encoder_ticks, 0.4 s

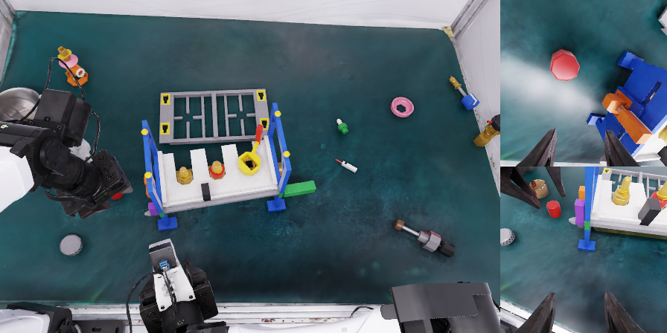R joints 94 111 74 -30 51 64, 101 118 97, 76 30 -58, 32 -94 -6, 49. L joints -9 78 51 -53 12 -43, 241 230 88, 13 -24 -96, 52 -81 27, 44. Camera -14 21 724, 44 -5 -90, -2 -100 5
3123,3316,2885,1709,2629,2775,49,1942,2938,2626,1443,2184,1562,44

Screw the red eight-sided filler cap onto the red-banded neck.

3123,3316,2885,1709,2629,2775,50,1902,2969,2610,1523,2028,1697,44
